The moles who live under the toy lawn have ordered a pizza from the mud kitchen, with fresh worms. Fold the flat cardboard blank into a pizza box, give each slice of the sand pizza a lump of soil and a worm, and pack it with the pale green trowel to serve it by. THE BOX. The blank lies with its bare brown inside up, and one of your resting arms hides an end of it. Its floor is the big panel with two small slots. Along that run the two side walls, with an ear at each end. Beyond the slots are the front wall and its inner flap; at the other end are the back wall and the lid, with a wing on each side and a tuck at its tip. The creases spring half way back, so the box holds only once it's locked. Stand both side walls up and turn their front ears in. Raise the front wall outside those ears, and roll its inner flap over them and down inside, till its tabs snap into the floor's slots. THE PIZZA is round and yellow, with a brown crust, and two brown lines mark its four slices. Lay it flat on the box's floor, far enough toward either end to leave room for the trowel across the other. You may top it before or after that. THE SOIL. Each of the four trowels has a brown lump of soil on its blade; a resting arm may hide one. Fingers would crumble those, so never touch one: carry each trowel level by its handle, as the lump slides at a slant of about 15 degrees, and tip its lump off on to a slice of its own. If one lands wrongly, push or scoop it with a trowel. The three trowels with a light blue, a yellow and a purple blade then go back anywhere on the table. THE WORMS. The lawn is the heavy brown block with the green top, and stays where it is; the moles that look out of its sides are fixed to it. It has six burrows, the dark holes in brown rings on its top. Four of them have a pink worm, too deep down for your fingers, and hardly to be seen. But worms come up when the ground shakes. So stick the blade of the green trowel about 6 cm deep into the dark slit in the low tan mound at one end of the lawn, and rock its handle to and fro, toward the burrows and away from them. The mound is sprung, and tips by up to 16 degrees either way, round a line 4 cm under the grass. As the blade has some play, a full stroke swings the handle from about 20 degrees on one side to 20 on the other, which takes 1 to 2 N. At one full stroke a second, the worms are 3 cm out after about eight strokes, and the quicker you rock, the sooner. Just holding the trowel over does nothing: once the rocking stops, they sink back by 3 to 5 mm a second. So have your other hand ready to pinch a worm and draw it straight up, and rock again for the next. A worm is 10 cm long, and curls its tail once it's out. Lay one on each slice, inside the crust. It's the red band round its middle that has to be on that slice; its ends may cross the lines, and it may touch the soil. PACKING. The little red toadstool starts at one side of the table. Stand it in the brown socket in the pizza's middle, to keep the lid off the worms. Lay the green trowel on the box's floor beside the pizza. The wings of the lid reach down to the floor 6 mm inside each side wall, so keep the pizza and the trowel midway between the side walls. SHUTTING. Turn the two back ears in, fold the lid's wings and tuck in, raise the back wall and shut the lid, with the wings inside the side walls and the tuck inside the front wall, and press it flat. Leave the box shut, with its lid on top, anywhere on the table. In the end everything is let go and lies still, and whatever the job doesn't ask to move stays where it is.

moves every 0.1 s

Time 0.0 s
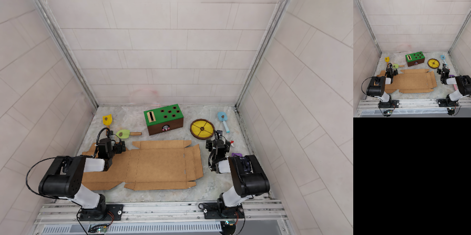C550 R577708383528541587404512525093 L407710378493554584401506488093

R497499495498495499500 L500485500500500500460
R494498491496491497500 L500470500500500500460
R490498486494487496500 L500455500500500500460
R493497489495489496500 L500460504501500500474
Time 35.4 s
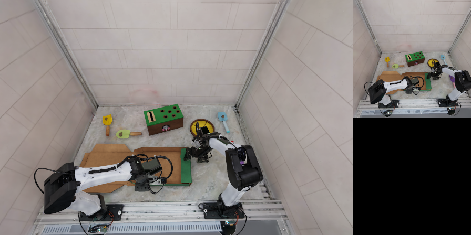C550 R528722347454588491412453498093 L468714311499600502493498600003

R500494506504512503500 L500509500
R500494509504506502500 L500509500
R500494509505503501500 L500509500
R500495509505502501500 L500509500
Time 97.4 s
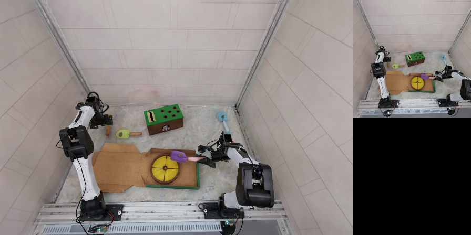C550 R528705347422561510488500401025 L381708408497597524406506467093

R473493511500489495490
R482495509500494491490
R491498507499499487490
R495501505498501484490
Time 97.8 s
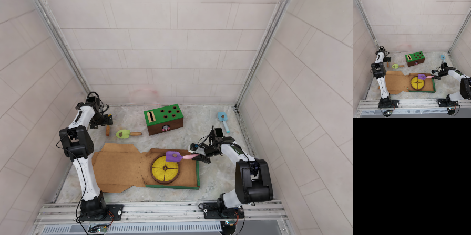C550 R522704349428569505497504400025 L381708408497597524406506467093

R498501504498502488490
R500498502498503493490
R501503496495503497490
R500507491493502499490
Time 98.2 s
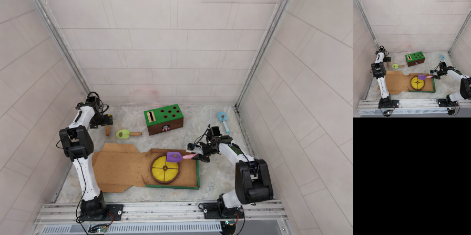C550 R523706350435576506496504400025 L381708408497597524406506467093

R498506490493501501490
R498505490494500501490
R497503491494500502490
R497503492495500502490
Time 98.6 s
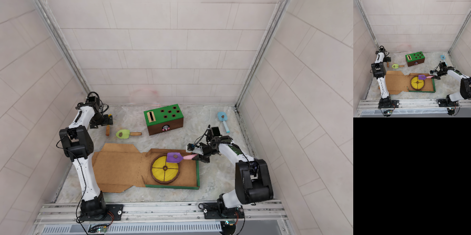C550 R523707350436576505495503400025 L381708408497597524406506467093

R497502492495500502490
R497502492495500502490
R497502492495500502490
R497502492495500502490
R497502492495500502490
R497502493495500502490
R497501495496500502490
R497500496497500502490
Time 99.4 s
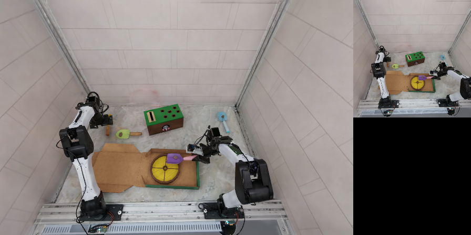C550 R524707349436577504495501400025 L381708408497597524406506467093

R496500497497500502490
R496500497498500502490
R496500498
R497500498
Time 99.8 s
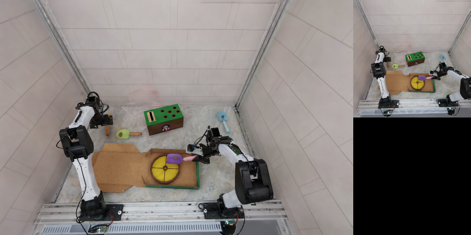C550 R523708348436577503495500400025 L381708408497597524406506467093

R497499499
R497499499
R497499499
R497499499
R497499499
R497499499
R497499499
hold
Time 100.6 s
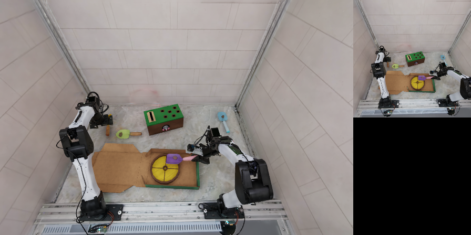C550 R523707348435576503495499400025 L381708408497597524406506467093

hold
hold
hold
R499500499499500496490 L500500500500500500460
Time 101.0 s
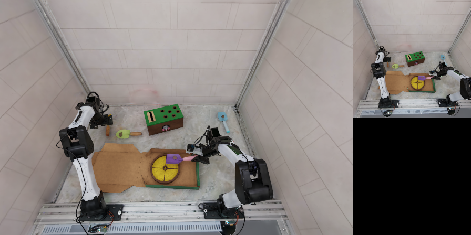C550 R522707348435576502495499400025 L381708408497597524406506467083

R498498498499500492490 L500500500500500500460
R497497497500500489490 L500500500500500500478
R500495499501501486490
R501491503503502485490
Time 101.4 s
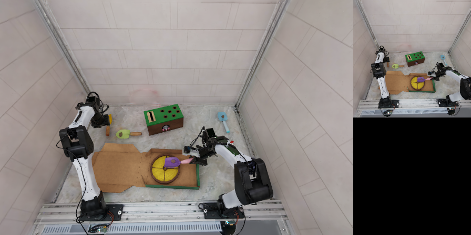C550 R520709344440580497498494400025 L381708408497597524406506467052

R502488505504502484490
R502486507504502484490
R502486507504503484490
R502485507504503484490
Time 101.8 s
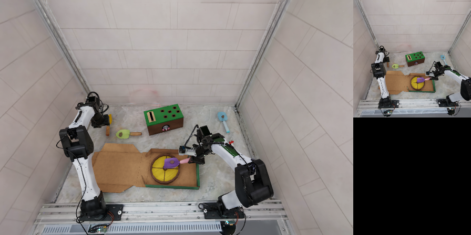C550 R518707344451587497498496400025 L381708408497597524406506467052

R501485506504503483490
R501484506503503483490
R501484507503503483490
R502486507502503483490
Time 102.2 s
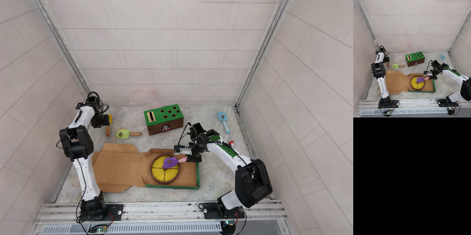C550 R516702344462593498498497400025 L381708408497597524406506467052

R502487506502503482490
R501486506502503481490 L500507501
R500484506503503481490 L500514501
R499483506503503480490 L500521501
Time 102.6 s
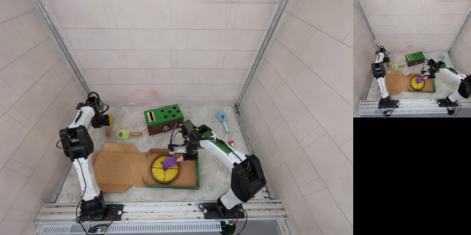C550 R513699344476597498499497400025 L381709408497597524406506467052

R499482506503504479490 L500526501
R498481506502504478490 L500527502
R498481505502503478490 L499527504
R498480504503503477490 L500530504
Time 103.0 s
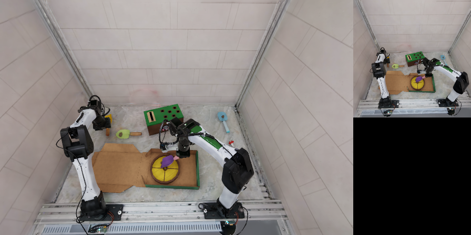C550 R508694345493600498498497400025 L381715408497597524406506467052

R499480503503503477490 L499531504
R505485503503503482490 L500527503
R512490503502503487490 L500522502
R517494502502503490490 L500517501
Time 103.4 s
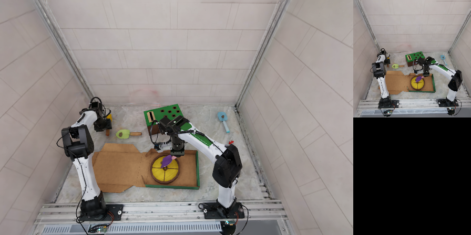C550 R506692344506600497497497400025 L381718409497597526406506467052

R514494504503502493490 L500514500
R509494507504501495490 L501514499
R507495508504500496490 L501514499
R507495508504500497490 L501514498
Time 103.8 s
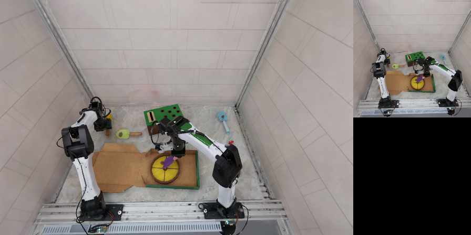C550 R508692344508600496495497400025 L381718409497596526406506467052

R506495508504500497490 L501514498
R506495508504500497490 L501514498
R506495508504500497490 L501514498
R506495508504500497490 L501514498
R506495508504500497490 L501513498
R506495508504500497490 L501510498
R505495507504500497490 L501505499
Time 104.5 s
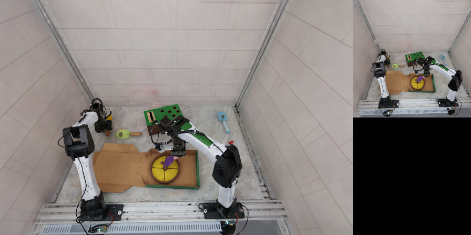C550 R508691345509600498496499400025 L381722409497597524406506467052

R504497505502500498490
R503499503
R502500502
hold
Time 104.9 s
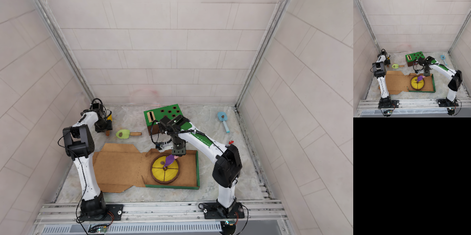C550 R509690345510599499496500400025 L381722409497597524406506467052

hold
hold
R510496501501500509490 L501500499500500500460
R520493500501500519490 L501501499500500500460
R531491499503502528490 L500501499499500500466
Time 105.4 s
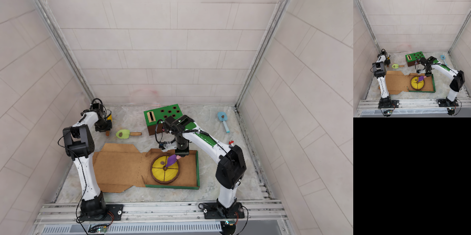C550 R514691345505600497492497400025 L381722409498597525406507467023

R531486499506503533490 L500501498499500500478
R533491499509508533490 L500500498499500500478
R536500499510512530490 L500501498499500500478
R543507499510518527490 L500494498
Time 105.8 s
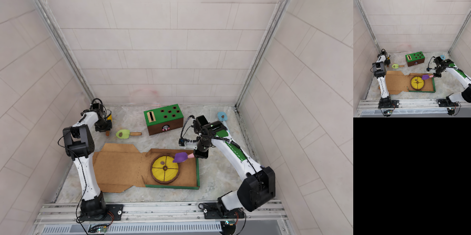C550 R532690344479598504475498403025 L381722409498597525406507467023

R545508501512520526490 L500488499
R546506502513521525490 L500474499
R546507502514521524490 L499461500
R544508500516521522490 L499450503
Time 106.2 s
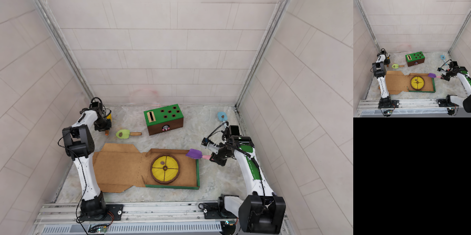C550 R553694342464591520445497417025 L381718409499597523406506467023

R542510498517521520490 L499444502
R540510496520521517490 L503449495501505501490
R540510495521521515490 L506455489501508500490
R539510494522521512490 L512465481500515500490
